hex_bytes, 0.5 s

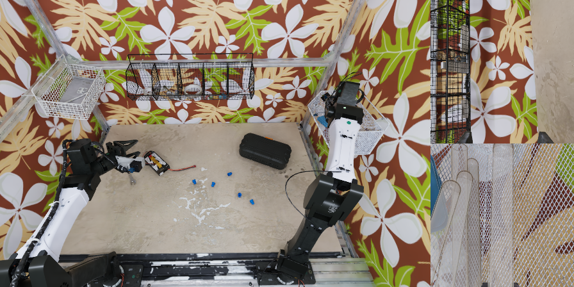R 496 547 573, 67 57 47, 61 -79 9, 14. L -302 599 488, 54 30 78, -5 94 -33, 44. Camera 874, -1 76 65, 100 1 0

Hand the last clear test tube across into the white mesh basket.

7D07A985F8397F27F2FFF7F87FD7FC800800800867
